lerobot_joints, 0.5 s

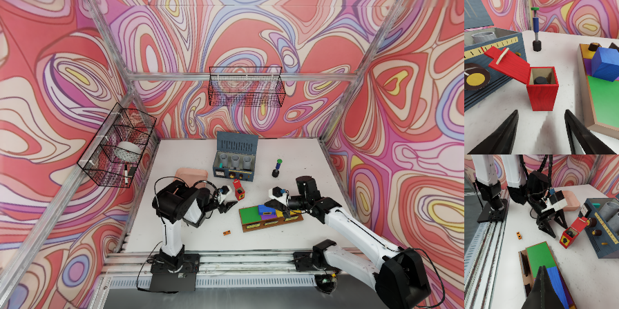R joints 22 59 33 -21 -49 -38, 192 -91 160, 15 87 -47, 99 -17 -1, 0. L joints -26 112 20 71 34 13, 288 60 39, 45 -84 -31, -88 -47 -1, 61. Camera -121 64 886, 64 -1 -77, -1 -100 0
{"right_j1.pos": 21.9, "right_j2.pos": 58.6, "right_j3.pos": 32.6, "right_j4.pos": -20.5, "right_j5.pos": -48.7, "right_j6.pos": -38.1, "right_grip.pos": 0, "left_j1.pos": -25.6, "left_j2.pos": 111.8, "left_j3.pos": 19.5, "left_j4.pos": 70.7, "left_j5.pos": 34.2, "left_j6.pos": 13.4, "left_grip.pos": 67}

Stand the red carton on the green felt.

{"right_j1.pos": 21.9, "right_j2.pos": 58.6, "right_j3.pos": 32.6, "right_j4.pos": -20.5, "right_j5.pos": -48.4, "right_j6.pos": -38.1, "right_grip.pos": 0, "left_j1.pos": -30.8, "left_j2.pos": 119.7, "left_j3.pos": 27.1, "left_j4.pos": 72.7, "left_j5.pos": 29.2, "left_j6.pos": 10.6, "left_grip.pos": 67}
